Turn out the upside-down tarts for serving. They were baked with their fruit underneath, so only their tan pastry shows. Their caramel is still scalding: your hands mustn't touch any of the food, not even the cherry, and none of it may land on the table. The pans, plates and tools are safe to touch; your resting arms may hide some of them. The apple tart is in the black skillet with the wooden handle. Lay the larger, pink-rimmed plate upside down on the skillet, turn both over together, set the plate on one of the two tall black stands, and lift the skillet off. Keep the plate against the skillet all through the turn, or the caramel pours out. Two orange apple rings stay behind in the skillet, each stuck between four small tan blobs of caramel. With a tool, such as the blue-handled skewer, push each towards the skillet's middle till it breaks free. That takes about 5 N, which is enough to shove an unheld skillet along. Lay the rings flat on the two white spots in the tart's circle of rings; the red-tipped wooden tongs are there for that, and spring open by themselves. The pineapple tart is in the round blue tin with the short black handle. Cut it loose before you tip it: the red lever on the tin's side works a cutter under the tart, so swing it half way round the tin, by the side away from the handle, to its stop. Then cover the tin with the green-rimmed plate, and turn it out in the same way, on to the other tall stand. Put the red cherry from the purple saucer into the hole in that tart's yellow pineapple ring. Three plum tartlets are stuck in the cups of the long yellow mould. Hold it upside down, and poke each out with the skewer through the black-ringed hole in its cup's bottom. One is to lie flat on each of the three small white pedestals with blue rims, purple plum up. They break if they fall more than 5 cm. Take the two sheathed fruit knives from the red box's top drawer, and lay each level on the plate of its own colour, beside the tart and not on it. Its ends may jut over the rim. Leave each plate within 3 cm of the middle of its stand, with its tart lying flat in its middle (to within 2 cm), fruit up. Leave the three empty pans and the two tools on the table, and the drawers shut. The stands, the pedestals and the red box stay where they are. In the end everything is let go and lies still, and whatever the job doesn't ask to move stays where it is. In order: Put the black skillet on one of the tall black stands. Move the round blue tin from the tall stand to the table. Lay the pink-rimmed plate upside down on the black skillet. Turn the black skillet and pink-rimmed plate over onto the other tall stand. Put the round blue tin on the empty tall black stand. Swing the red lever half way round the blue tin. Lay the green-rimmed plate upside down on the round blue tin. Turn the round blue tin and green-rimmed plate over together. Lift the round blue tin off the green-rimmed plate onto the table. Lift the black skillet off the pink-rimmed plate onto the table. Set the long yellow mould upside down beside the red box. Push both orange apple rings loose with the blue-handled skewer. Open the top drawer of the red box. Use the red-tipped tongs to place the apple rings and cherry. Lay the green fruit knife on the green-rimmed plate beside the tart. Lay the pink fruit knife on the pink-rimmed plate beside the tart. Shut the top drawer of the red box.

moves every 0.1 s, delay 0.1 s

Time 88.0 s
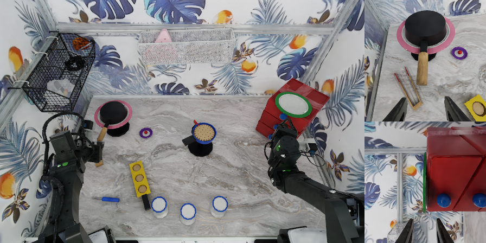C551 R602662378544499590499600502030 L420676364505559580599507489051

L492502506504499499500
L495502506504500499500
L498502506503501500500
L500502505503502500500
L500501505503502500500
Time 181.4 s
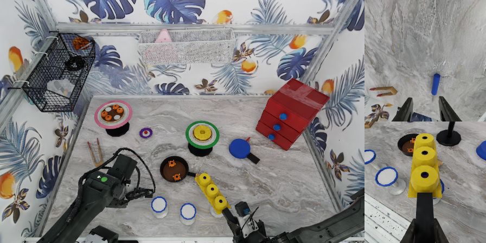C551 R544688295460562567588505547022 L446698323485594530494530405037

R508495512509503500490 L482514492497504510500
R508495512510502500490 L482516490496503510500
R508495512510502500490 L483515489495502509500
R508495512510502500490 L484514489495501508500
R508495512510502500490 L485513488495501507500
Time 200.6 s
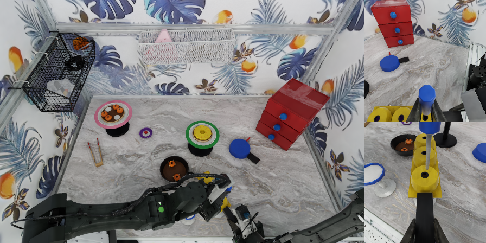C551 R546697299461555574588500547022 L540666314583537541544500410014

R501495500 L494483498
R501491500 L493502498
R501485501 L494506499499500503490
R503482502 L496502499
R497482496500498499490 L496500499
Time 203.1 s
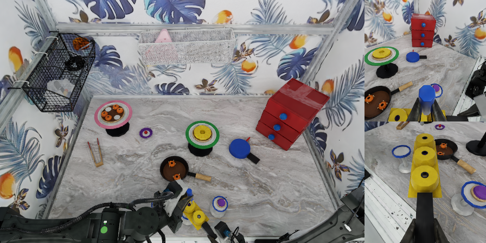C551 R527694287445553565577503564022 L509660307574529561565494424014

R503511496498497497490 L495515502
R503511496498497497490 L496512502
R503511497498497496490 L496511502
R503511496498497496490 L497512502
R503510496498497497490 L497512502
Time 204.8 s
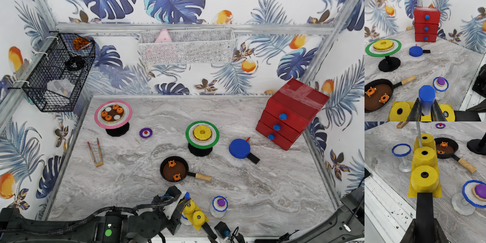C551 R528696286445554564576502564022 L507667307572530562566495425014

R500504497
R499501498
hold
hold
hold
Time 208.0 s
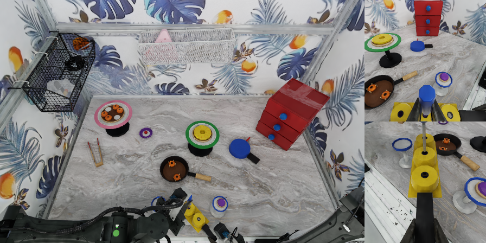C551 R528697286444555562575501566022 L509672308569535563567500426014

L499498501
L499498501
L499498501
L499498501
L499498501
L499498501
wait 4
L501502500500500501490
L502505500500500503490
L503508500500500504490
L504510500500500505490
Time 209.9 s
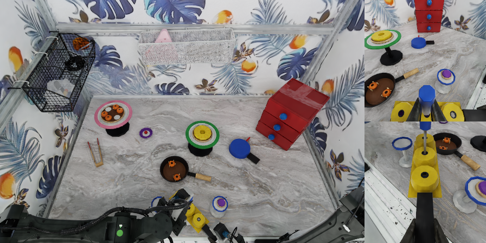C551 R528698286444556562575501566022 L509675308567538563568503427014

R500498500 L503507500499501504490
R500497500 L502505500
R499497500 L501506499
R499497500 L501503499
R499497500 L501503499
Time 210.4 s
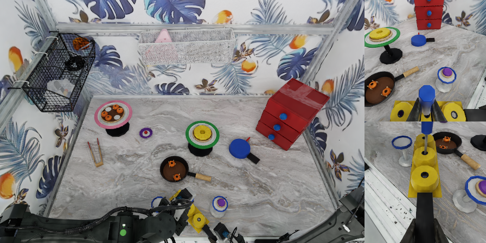C551 R528698286445556562575501566022 L510676309566541563568504427014

R499497500 L501503499
R499497501 L501503499
R499497501 L501503499
R499497500 L501503499
R499497501 L501503499
R499497501 L501502499
R499497500 L501502499
R499497500 L501502499
R499497501 L500502499
R499497501
R499497501
R499497501
R499497501
R499497501
R499498501
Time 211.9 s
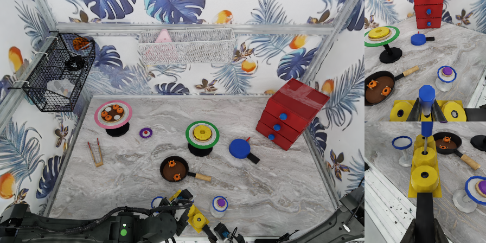C551 R528698286444556562575501566022 L510677309566542563567505426014

R499498500
hold
hold
hold
hold
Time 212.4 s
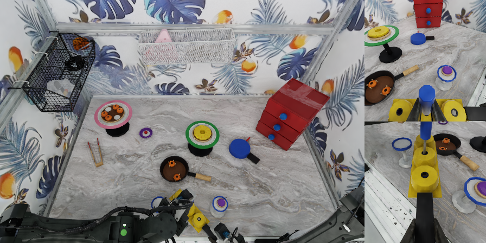C551 R528697286444555562575501566022 L510677308566542563567505426014

hold
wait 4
L499494500501500497490
L498489500501500494490
L496483500501500493490
L495481500501500493490
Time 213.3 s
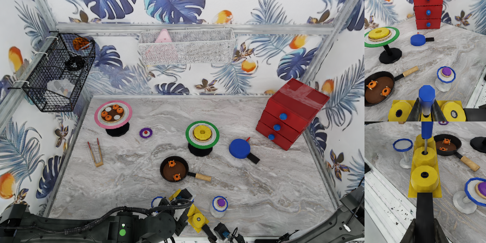C551 R528697286444555562575501566022 L510676308567540563567503426014

L496478500501500495490
L497474500501500496490
L497464500500499498490
L496456500
L495466500
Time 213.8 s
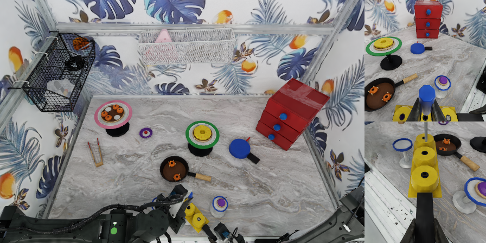C551 R528697286444555562575501566022 L510663308570534563567498426014

R500496500 L494485500
R500492500 L494502500500498504490
R500487500 L495506500500498504490
R501483501 L496502501
R496481500 L497501502
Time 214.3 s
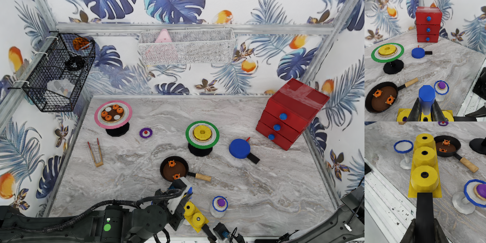C551 R527695285445555562575501566022 L509659309569534563568499426014

R491480499 L498500501
R478486497 L498500501
R469495495 L498500501
R462501494 L483497504499491498490
R459502492 L469496507498484496490
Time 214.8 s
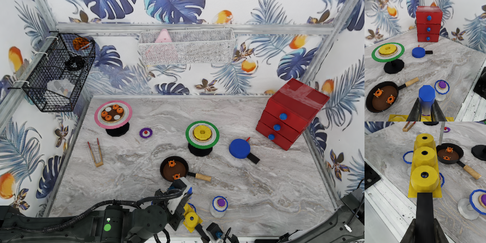C551 R519689284446555564576499565022 L508659309568535564569499427014

R466506493498498502490 L456495509497478494490
R476513494497497502490 L449497512496474493490
R487518496497497501490 L446500514496471494490
R493520498498498501490 L444500515497470494490
R497520499 L445502515498470495490
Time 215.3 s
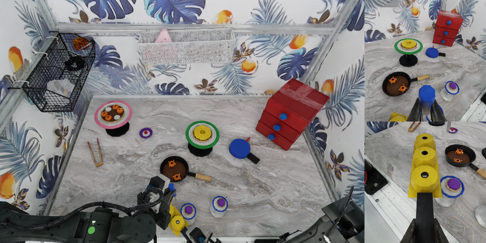C551 R510692282444554563575501566022 L495657311556533576582489445014

R499518500 L447503514499473495490
R499514500 L455503512500477496490
R500510500 L467508509502484499490
R500509500 L478512507503489500490
R501508501 L485513505503493501490
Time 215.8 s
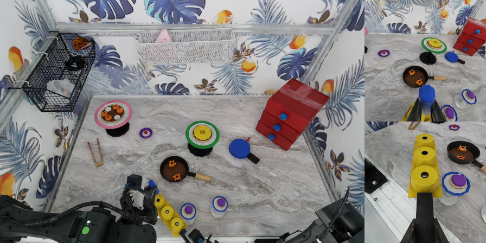C551 R509695282444554563575502566022 L481659314537535586593480468014

R501508501 L488515504503495502490
R502508501 L490510503504496503490
R502508501499498498490 L491508503504497503490
R502508501499498498490 L492508503504498503490
R502508501499498498490 L492510503504498503490
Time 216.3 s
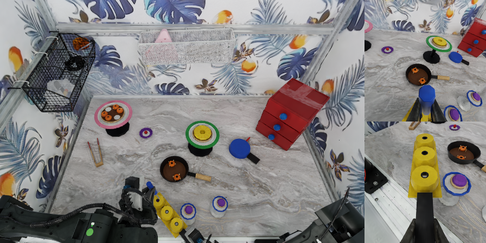C551 R509695281443554563575503566022 L480664314534535587594479472014

R502508501 L493510502504498503490
R502508501 L494507502504498502490
R501506501 L495503502504498502490
R500504500 L495501502504498502490
R500504500 L495500502504499502490
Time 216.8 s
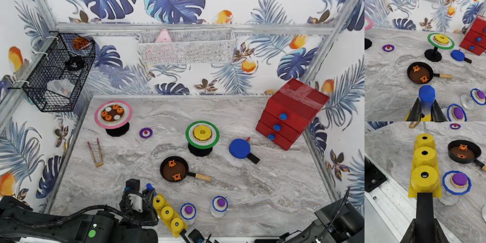C551 R510696282444554562575502566022 L479667314534535587594479472014

R501504500 L495500502504499502490
R501504500 L495500502504499503490
R501504500 L495500502505499503490
R501504500 L494501503505499504490
R501504500 L494501503505499504490
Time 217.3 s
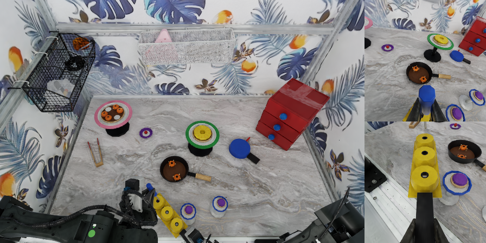C551 R510696282443554562575502566022 L479667314534535587593478472014

R501503501 L494500502504499504490
L494500502504498504490
L494500502504498504490
L494500503504498504490
L494499503505498504490
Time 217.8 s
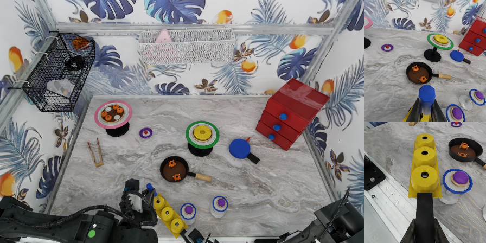C551 R510697282444555561574501567022 L479667314534535587593478472014

L494499502504498504490
L494499502504499504490
L494499503504499504490
L494499502504499504490
L494499502504499503490
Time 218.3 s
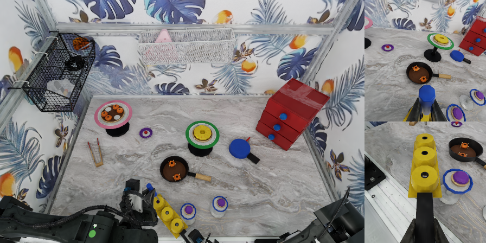C551 R510697282444555561574501567022 L479667314534535587594478472014

L494499502504499503490
L494499502504498503490
L494499502504498503490
L494499503504498504490
L494499503505499504490
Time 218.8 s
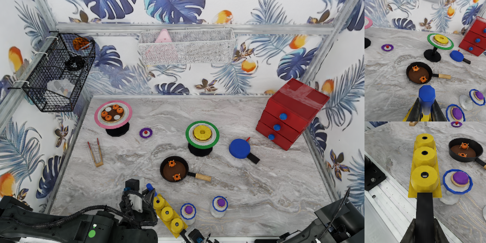C551 R510697282443555561574502567022 L479667314534535587593477472014

L494499503505499504490
L494499502504499504490
L494500502504498504490
L494500503504498504490
L496503502505499507490
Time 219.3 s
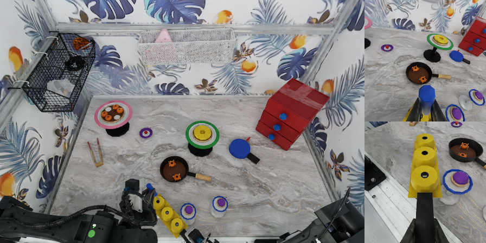C551 R510697282443555561574502567022 L479667314534535587593477472014

L498505501505500509490
L500507500505500510490
L499507500505500509490
L499507500505500509490
L498507500505500510490
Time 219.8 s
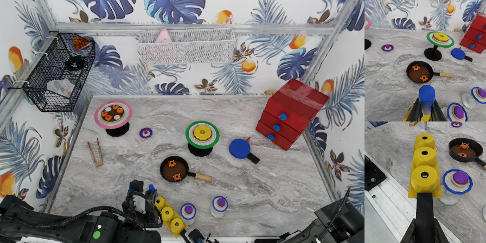C551 R510697282443555561574502567022 L481668314533536587594482471014

L498507501505500510490
L498507501505499510490
L496505502505499508490
L495503502505499506490
L494501502505499505490
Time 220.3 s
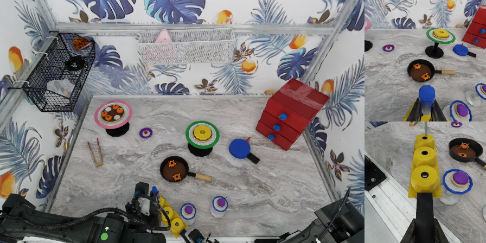C551 R510697282443555561574502567022 L482670313531537587595489471014

L493501502505499504490
L493501502505499504490
L493501502505499504490
L493501502505499504490
L493501503505499504490
L493501503505499504490
L493500503505499504490
L493499503505499504490
L493499503505499504490
L493499503505499504490
L493500503505499504490
L494500503505499504490
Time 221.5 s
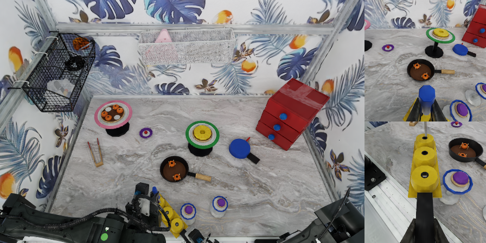C551 R510697282443555561574502567022 L482671313532537587595489470014

L494500502504499504490
L495499502504499504490
L495499502504499504490
L495499502503499504490
L495500502503499504490
L495500502503499504490
L496499501503499503490
L496499501503499503490
L495499502503499503490
L496499502503499503490
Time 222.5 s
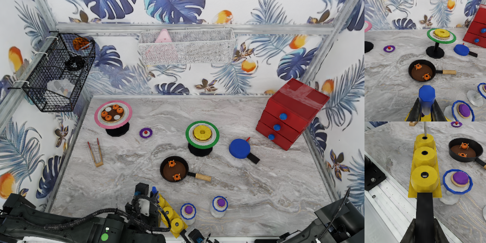C551 R510697282443555561574502567022 L482671314531537588595490471014

L496499502503499503490
L496499502503499503490
L496499502503499503490
L496499502503499503490
L496499502503499503490
L496498502503499503490
L496499502503499503490
L496499501502499502490
L497500501
L498500501
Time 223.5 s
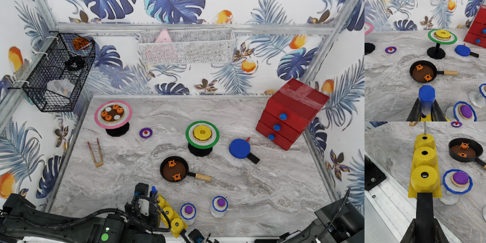C551 R510697282443555561574502567022 L481671314530536589595492471014

hold
hold
hold
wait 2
L497500500
L496500501501500499490
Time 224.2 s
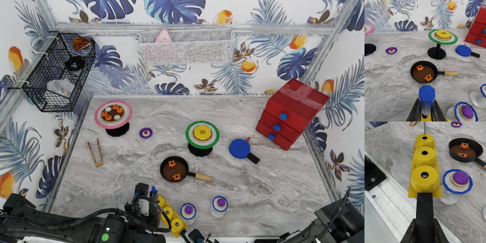C551 R510697282443555561574502567022 L481671314529535589596493471014

L497500500
L498500500
hold
hold
hold
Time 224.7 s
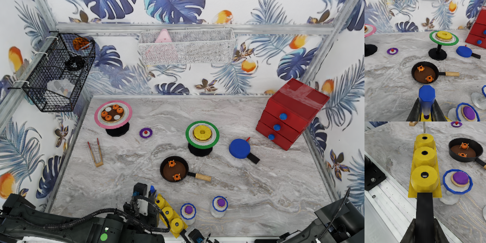C551 R510697282443555561574502567022 L480670314529534589596493472014

L501503499500501502490
L502505499500501503490
L503506499500500505490
L505507499500500506490
L505507499501500507490
L504506499500501506490
L504505499500500505490
